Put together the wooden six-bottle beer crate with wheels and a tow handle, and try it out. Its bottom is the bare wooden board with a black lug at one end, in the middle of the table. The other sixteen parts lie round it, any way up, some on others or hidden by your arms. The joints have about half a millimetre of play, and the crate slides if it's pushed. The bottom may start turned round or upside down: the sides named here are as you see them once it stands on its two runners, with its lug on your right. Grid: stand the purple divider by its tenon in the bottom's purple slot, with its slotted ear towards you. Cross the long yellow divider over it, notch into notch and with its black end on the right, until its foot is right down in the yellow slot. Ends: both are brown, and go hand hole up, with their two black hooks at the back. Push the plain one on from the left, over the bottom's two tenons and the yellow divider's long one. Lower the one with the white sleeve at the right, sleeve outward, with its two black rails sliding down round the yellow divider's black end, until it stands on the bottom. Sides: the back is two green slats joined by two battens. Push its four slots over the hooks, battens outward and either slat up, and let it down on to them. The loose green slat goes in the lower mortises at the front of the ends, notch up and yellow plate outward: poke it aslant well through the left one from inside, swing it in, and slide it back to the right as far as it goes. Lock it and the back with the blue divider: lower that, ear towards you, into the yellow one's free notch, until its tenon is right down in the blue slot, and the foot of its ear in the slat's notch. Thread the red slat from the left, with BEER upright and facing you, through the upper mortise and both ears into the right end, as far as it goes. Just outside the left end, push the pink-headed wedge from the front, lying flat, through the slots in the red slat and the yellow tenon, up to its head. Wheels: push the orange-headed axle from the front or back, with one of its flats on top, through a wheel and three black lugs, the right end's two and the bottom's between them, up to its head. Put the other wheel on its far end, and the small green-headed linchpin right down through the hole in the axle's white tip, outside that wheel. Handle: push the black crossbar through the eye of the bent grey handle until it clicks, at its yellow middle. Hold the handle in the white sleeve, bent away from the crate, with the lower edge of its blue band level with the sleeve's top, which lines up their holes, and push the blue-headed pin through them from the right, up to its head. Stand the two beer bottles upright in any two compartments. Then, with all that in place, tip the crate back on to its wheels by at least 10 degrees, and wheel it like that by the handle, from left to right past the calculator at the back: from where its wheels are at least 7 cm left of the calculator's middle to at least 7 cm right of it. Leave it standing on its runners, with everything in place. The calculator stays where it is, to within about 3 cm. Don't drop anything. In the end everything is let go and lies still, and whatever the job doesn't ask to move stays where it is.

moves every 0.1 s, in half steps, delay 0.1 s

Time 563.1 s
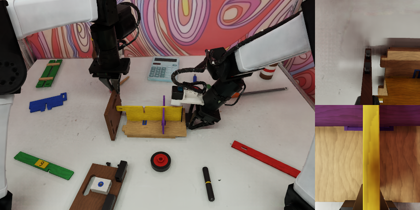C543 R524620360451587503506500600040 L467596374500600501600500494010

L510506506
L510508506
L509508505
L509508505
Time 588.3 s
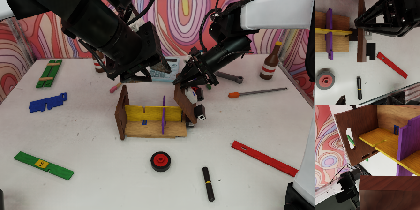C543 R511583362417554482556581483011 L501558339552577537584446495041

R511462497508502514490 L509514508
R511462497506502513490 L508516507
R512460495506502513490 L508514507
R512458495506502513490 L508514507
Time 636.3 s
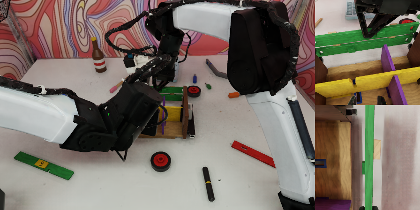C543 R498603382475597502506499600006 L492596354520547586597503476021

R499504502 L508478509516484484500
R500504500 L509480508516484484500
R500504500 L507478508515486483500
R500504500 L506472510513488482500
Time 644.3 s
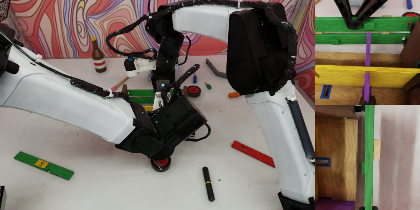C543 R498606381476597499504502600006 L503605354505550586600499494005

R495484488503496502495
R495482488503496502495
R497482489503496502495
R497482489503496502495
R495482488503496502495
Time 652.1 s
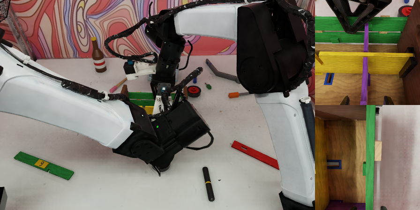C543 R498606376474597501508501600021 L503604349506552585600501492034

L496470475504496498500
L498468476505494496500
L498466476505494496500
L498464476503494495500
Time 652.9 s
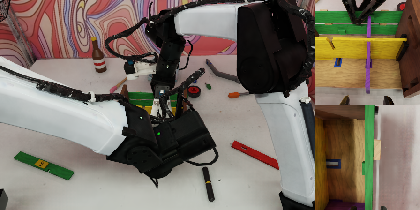C543 R498606376475597501508501600021 L501599340505553584600501493034

L469482498494484490515
L470486496493486489509
L470490496490486489500
R503488499 L463496497486484487500
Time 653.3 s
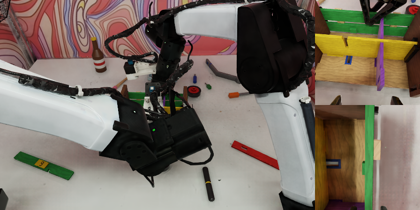C543 R498606376475597501508501600021 L497597339502555583600497499049

R504476500 L455500497484482488500
R507470500 L445504496479478488500
R512468495 L437506493476478486500
R515472490 L425508489471474486500
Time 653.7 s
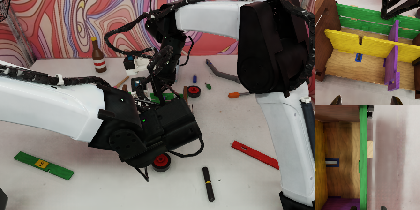C543 R498602378474596503508499600021 L491595339500561580599490508049

R514470487 L417510487468472484500
R512466488 L411510485464468482500
R509464484 L406512482463466481500
R501466478497502501500 L404512479460466481500
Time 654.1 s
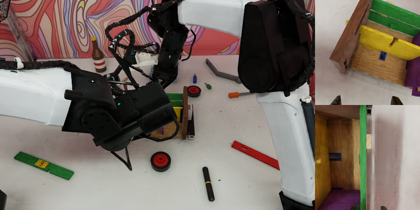C543 R500598378474597502508500600021 L479594339496571570596482523049

R497470470498504503500 L406514475458466480500
R491466467498506508500 L406514475458466480500
R489462463498508511500 L408516472458468480500
R482460459497510512500 L410514471458470480500
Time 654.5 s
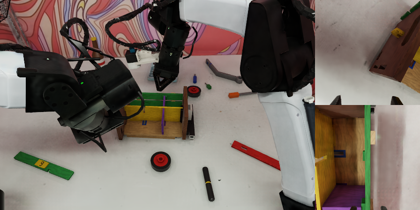C543 R501596376474597502510500600021 L464594338494582556587477544049

R475462455496510514500 L413514470457470479500
R463454441494514522500 L416512470456472481500
R456444428494520526500 L420514467456474481500
R461448440497518526500 L447514467464486486500
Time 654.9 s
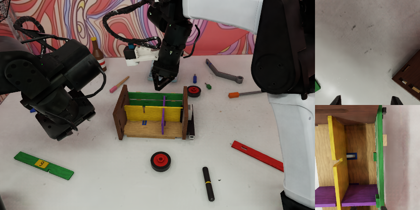C543 R499592371471596502515502599021 L448593338495591540573475564049

R456442440497520529500 L456514468468492488500
R453442438495522532500 L457512470469492486500
R454446432492524530500 L452508475469488486500
R450438427493524533500 L448506474470488485500
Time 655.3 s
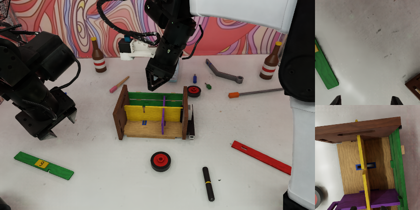C543 R494585362461592505524504597021 L439594336498596528563480575049

R447434428493526535500 L452502475469490482500
R452438431493526535500 L455498478472490481500
R451436432493526535500 L457494479473490482500
R450436434493526535500 L459492483473490479500
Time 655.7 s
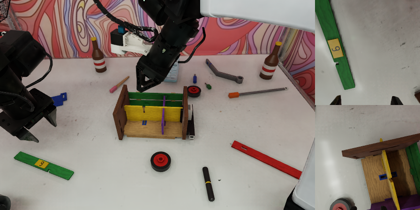C543 R489577351450586509533509594021 L428595333503599515552486584049

R451440437492526534500 L461494484472490481500
R457444443493524533500 L463496483473492482500
R464452454494524526500 L472496484478494482500
R472460465496522523500 L478494487480496483500
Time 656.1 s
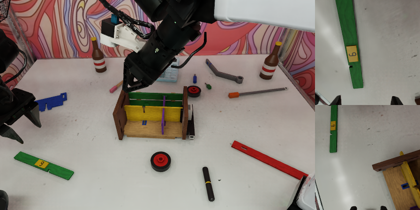C543 R482569342440579512541517590021 L420595332509599505542492590049

R477466473498518520500 L484494488483496485500
R483472478499516518500 L487494490485498486500
R486478487499512513500 L495494493488500488500
R488478488500510512500 L497494494489500491500
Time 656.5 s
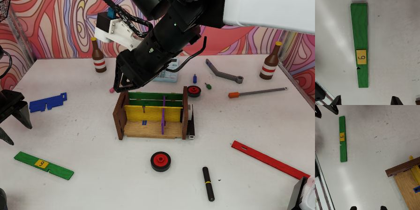C543 R479565337436575515546521586021 L415595331513599499538496593049

R488478488500508512500 L496496495489498491500
R487476483502508513500 L491496495489496491500
R488474481504508514500 L490496494487496490500
R489474480502508513500 L491494495487496490500
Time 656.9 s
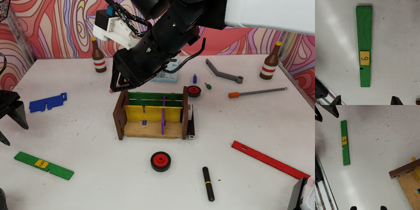C543 R478564336435574517548523585021 L413594331515599497536498593049

R492478486503506511500 L496494495490498489500
R492484493501506510500 L503496495493500492500
R494488494502504508500 L506496494492500493500
R494488494502504508500 L507496495494500494500
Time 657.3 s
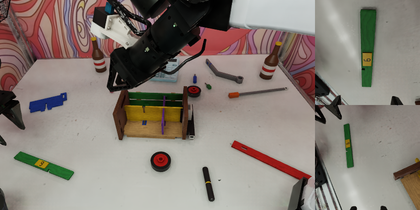C543 R477562334433572518549524584021 L411594331517598495534499594049

R495490493502502508500 L507496495494500494500
R495490493503502506500 L506496497494500494500
R496488495503502506500 L505496499494500494500
R497490498 L503498499
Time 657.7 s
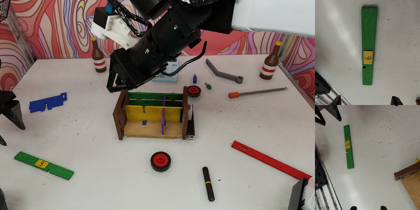C543 R477562334432571519549525583021 L412594330518598493535500594049

R497494501
hold
hold
hold
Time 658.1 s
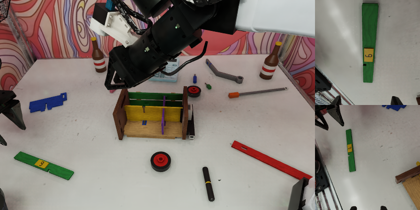C543 R477561334431570520549525583021 L412594330519598492535501594049

hold
L505522499
L511546497
L516574496
L518590497
L518584506506500501500
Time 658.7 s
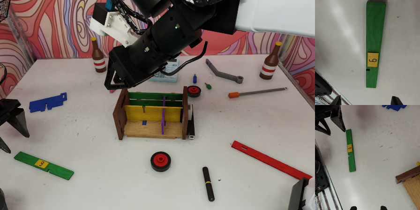C543 R476561334431569520549525583021 L413601328520597489535503594049

L514576513508498502500
L512566516510496503500
L510560515508496502500
L509546512508496502500
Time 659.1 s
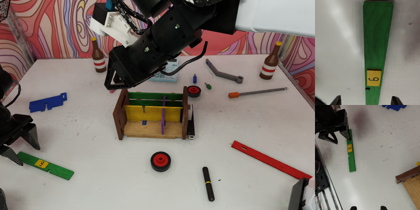C543 R476561334431569520549525583021 L416612327520597489536503593049

L507538511505496503500
L508534507505496503500
L507532504
L507530500
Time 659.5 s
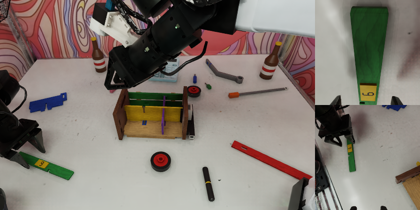C543 R476561334431569520549525583021 L416617328519598492536501593049

L506526501
L507526500
L505526499
L506526497
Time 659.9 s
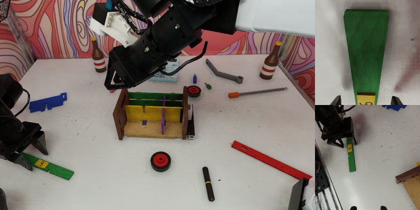C543 R476561334431570520549525583021 L417619328519598492535500594049

L505520496
L505514496
L504510498
L505510496
